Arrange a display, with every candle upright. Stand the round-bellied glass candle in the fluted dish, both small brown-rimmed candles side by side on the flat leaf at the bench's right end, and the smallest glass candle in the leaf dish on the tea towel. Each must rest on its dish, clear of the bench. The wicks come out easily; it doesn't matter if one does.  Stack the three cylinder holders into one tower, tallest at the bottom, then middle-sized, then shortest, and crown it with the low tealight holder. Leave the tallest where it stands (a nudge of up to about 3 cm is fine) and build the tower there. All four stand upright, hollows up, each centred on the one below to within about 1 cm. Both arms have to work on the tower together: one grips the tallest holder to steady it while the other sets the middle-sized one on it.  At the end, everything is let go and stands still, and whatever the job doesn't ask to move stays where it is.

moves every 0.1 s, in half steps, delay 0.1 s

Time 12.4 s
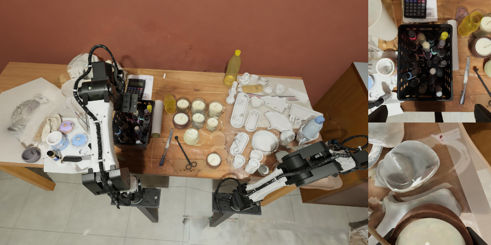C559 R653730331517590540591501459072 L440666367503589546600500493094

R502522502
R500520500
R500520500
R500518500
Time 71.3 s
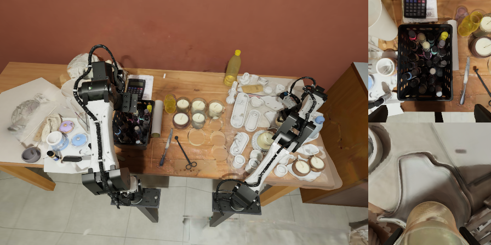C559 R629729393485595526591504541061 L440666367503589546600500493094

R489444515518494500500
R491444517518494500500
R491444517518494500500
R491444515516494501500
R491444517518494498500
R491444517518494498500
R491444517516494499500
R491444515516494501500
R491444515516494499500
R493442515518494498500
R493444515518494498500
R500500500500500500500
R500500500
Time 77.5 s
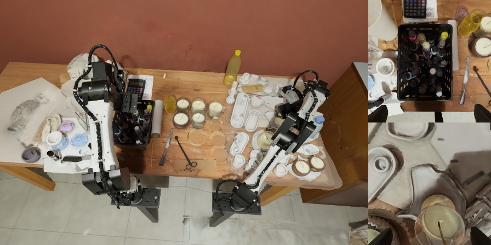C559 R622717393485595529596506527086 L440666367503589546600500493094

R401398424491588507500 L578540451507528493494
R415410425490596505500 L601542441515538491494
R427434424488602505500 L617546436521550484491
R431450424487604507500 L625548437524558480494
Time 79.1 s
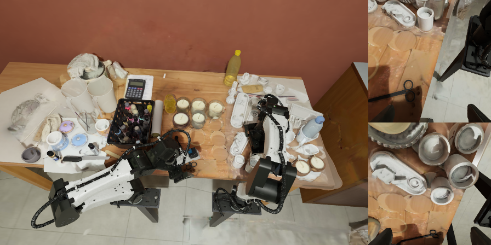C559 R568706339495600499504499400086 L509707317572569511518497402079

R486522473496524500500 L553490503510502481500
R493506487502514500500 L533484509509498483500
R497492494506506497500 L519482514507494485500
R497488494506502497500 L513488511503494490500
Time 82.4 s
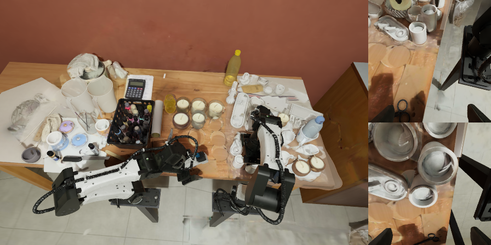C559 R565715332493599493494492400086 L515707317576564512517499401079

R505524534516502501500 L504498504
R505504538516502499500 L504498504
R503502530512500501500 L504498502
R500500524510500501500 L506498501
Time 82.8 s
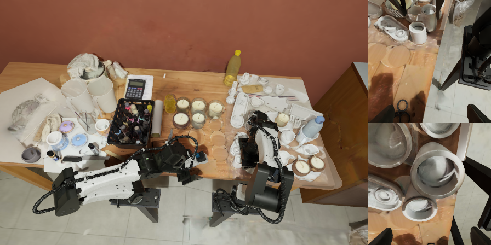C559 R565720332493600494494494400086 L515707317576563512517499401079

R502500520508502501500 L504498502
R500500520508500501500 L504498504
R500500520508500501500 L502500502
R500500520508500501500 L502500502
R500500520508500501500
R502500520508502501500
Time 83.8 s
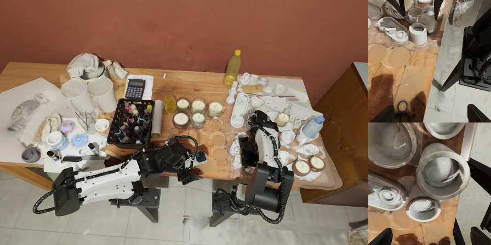C559 R565720333494600496494495400086 L515707318577563513517499401079

R499500514
R499500512
R499500512
R499500512
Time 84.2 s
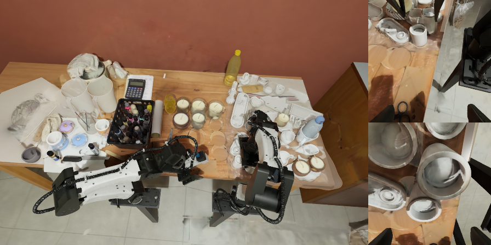C559 R565720333494600496494495400086 L516707318577562513517499401079

R499500512
R499500512
R499500510
R499500508
R499500506
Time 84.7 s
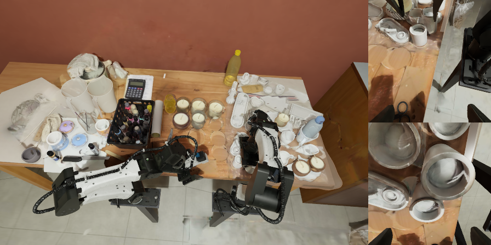C559 R566720334494600497494497400086 L516707318577562513517499401079

R496500504
R496500502
hold
R496514504
R495528507
R493542507500502504500
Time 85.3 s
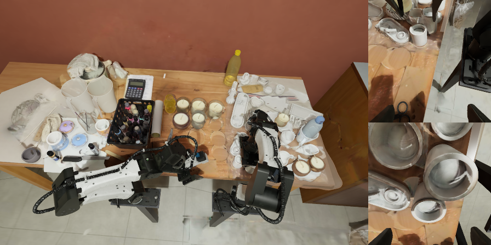C559 R566721334495600498494498400086 L516707318577562513517499401079

R493548507
R493550509
R493550509
R493546509
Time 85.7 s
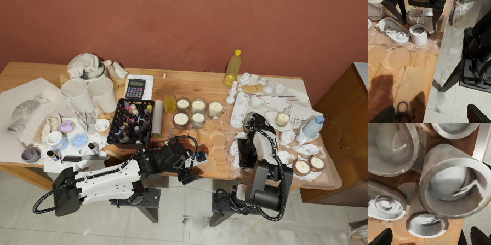C559 R565728334494600498493498400086 L516707318577562513517499401079

R493542509
R495530508
R495518508
R495510507
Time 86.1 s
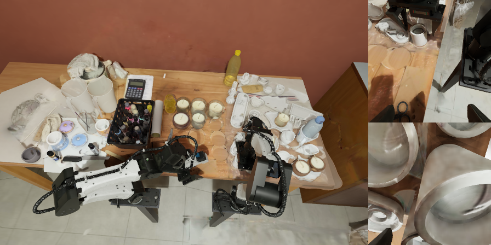C559 R565732335494600499493499400086 L516707318577562513517499401079

R494508503
R494510501
R494508499
R494508499
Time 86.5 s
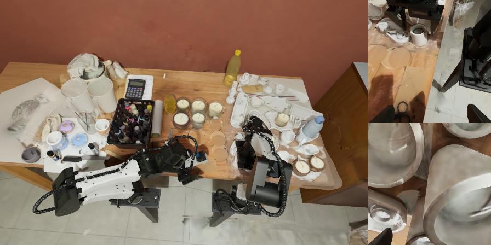C559 R565732335494600500493500400086 L516707318577562513517499401079

R494508497
R494508497
R494508497
R494508497
R494508497
R494508497
R496506498
hold
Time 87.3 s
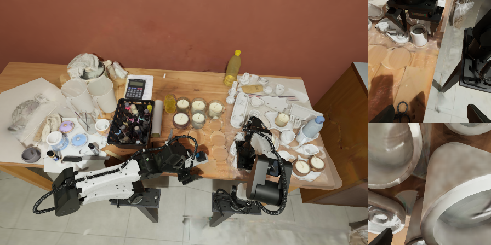C559 R564733335493600499493498400086 L516707318577562513517499401079

hold
hold
R500500500500500500495
R500500500500500500495
R500500500500500500490
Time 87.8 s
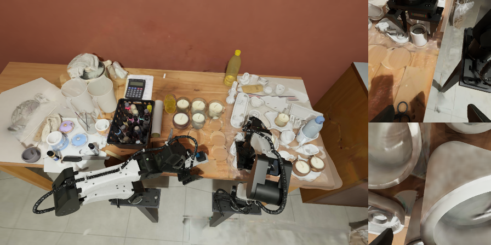C559 R564733335493600499493498400082 L516707318577562513517499401079

R500500500500500500490
R500500500500500500490
R500500498500500500490
R500500498500500500490
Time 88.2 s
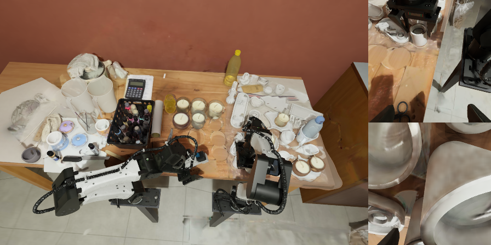C559 R564733335493600499493498400067 L516707318577562513517499401079

R500500500500500500490
R500500500500500500490
R500500500500500500490
R500500500500500500490
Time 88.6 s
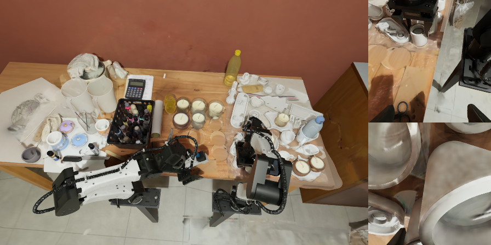C559 R564733335493600498493498400052 L516707318577562513517499401079

R500500500500500500490
R500500500500500500490
R500500500500500500495
R500500500500500500495
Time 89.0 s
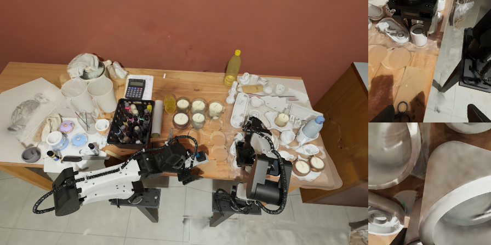C559 R564733335493600498493498400051 L516707318577562513517499401079

R498482498500500500495
R496464496500500500505
R493444493
R493426493
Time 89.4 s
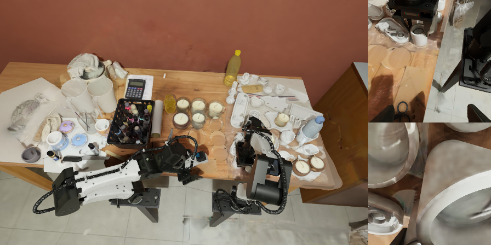C559 R563732334493600497493496400051 L516707318577562513517499401079

R496412496504494500500
R497408492502490500500
R497408490498484500500
R497408486498478500500
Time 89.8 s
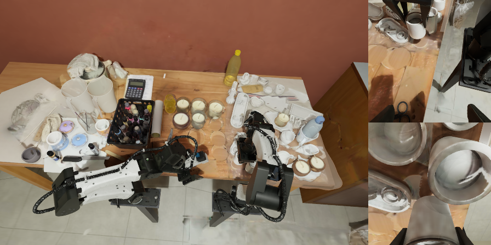C559 R563721336493600499494499400051 L516707318577562513517499401079

R508404481498470500500 L524510504502500496500
R518402474496466500500 L547520508501500492500
R549408464496460500500 L586532515504500478500
R576420451496456500500 L616536522507498465500
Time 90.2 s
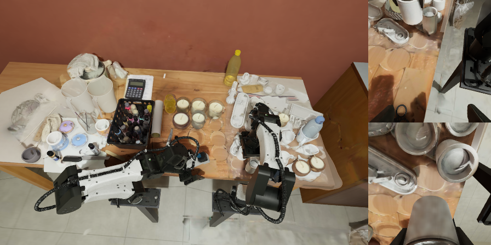C559 R566708337493600500507500400051 L520712318577563512516499401079

R576462447494458501500 L641526528511498447500
R560498453494456501500 L662504534514498431500
R531528469494462501500 L666480538517498420500
R516544479494472501500 L666470536519498418500
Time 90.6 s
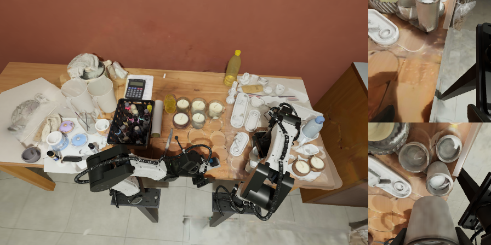C559 R577706331491600498520500402051 L536729321582556513517498401079

R509532491498480498500 L649466529518498426500
R514514501502488496500 L639448528516498432500
R516498505503492494500 L619420524515498440500
R514496501501496494500 L596420520510498455500
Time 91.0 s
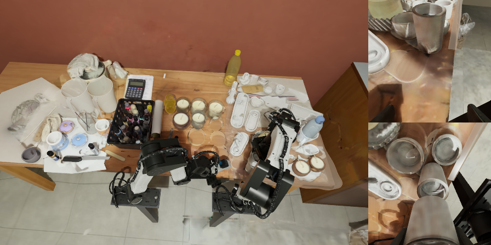C559 R577710330490599496526499403051 L553734325592537515517499401079

R512496499501496494500 L563442511505500469500
R512496497502496496500 L537468505502500482500
R512496497502496496500 L520488500501500490500
R512496497 L516492499501500492500
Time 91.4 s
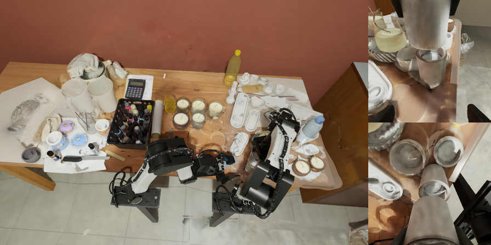C559 R577710330490599497526499404051 L559728326595527516517500401079

R510496497 L516490499501500492500
R510496497 L516490499501500492500
R510496497 L516490499501500492500
R510496497 L516490499501500492500
R510496497 L516490499499500492500
R510496497 L516492499499500494500
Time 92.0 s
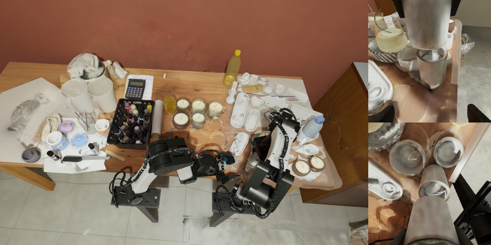C559 R577710330490599497527499404051 L559728326595527517518500402079

R508496497 L516492497499502494500
R508496497 L516492497501502494500
R506496497 L516492499501502494500
R506496497 L516492497501502494500
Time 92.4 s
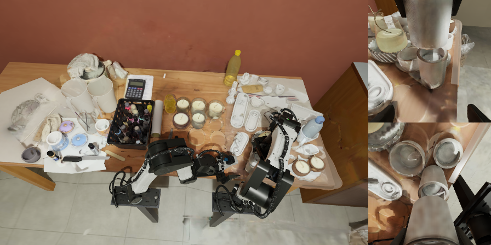C559 R577710330490599497528500404051 L559728326595527517518500402079

R506496499 L516492497501502494500
R506496499 L516492497501502494500
R506496499 L516492497501502494500
R506496499 L516492497501502494500
R506496499 L514492499501500494500
R504496500 L510490499
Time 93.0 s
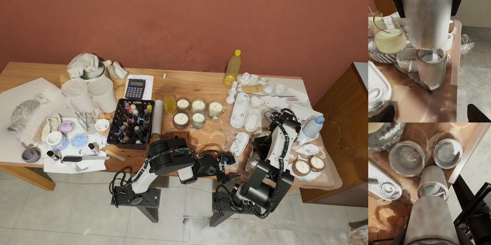C559 R578710330491600497528499404051 L561728326595526516517500401079

R504496500 L506492499
R502496500 L504494502
R502496500 L504496502
R502496502 L504496504
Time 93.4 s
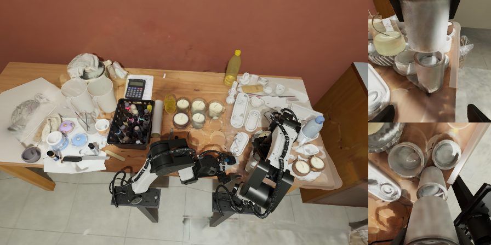C559 R578710329491600496528499404051 L561727326595525517517500401079

R502496502 L502496504
R500496502 L502496502
R500496502 L502496502
R500496502 L502496502
R500496502 L502496502
R500496502 L502496502
L502496502
L502498502
L502498502
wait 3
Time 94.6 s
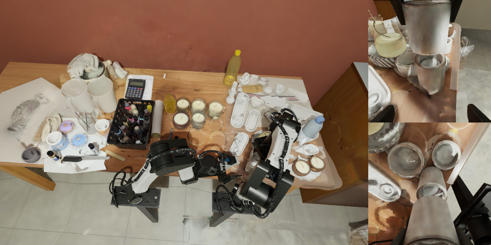C559 R578710329492600496528499404051 L561727326596524517518500402079

hold
L516500503499500492500
L533498505501500486500
L545496508502500480500
L549490508504500476500
L551486510502500480500
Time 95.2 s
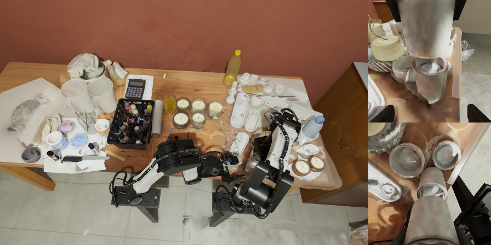C559 R578710330492600497528499404051 L568729327597517517517499402079

L549488510503500486500
L549490510501500492500
L547498508
L539510507
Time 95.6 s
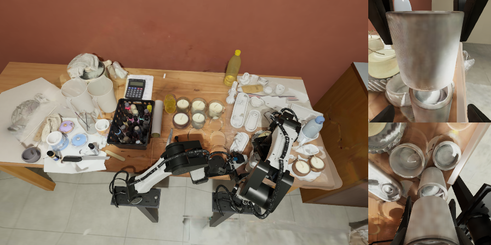C559 R578710330492600497528499404051 L577726329598508517517500401079

L531522505499500508500
L516530503497500512500
L504534502495500514500
L498534500495500514500
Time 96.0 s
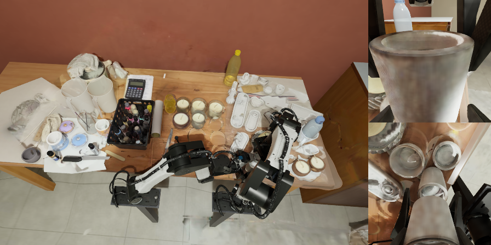C559 R578710330492600497528499404051 L581724329598506517517500401079

L498532500497500512500
L498530500497500512500
L498530500497500512500
L498528500497500512500
L498528500497500510500
L498528500497500510500
L498528500497500510500
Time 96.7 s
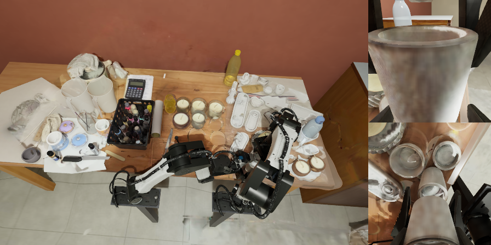C559 R578710330492600497528499404051 L581725329598507517517499401079

L498526500497500510500
L498524500497500510500
L498524500499500510500
L498524500499500510500
L498524500499500510500
L498524500499500510500
L498524500499500510500
L498522500499500510500
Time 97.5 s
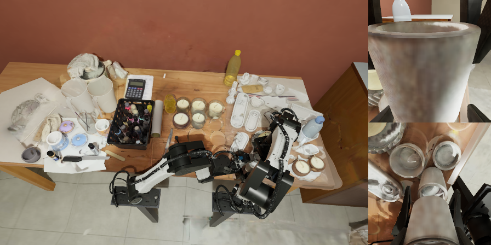C559 R578710330492600497528499404051 L581726329598508517517499401079

L498518500499500508500
L498512500
L498506500
L500504500
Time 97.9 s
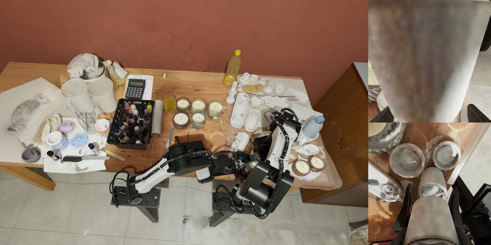C559 R578710330492600497528499404051 L581728329598511517517499401079

hold
L500502500500500500495
L500502500500500500495
L500502500500500500494
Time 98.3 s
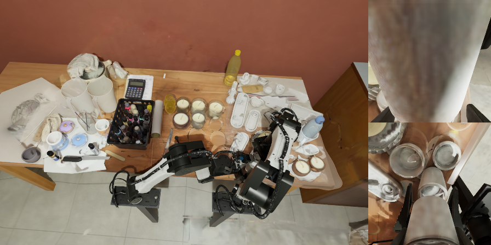C559 R578710330492600497528499404051 L581728329598511517517499401075

L500500500500500500494
L500500500500500500494
L500498500500500500494
L500498500500500500494
